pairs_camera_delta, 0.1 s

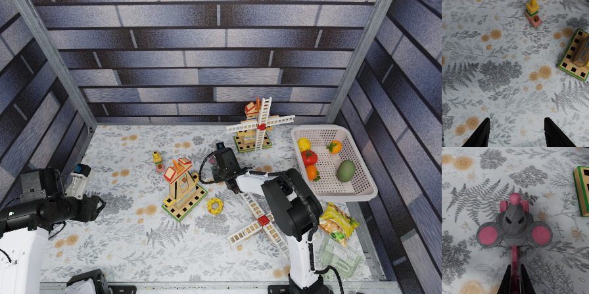R 1 89 1012, -21 -8 97, 96 -23 19, 7. L -382 166 729, 10 9 99, 98 14 -12, 57. Camera 874, 0 -64 -77

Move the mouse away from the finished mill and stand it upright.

R: position x=+0 y=-7 z=-11 rotation rx=+0.1 ry=+0.0 rz=+0.0 grip=-7 | L: position x=+0 y=+0 z=+0 grip=-1
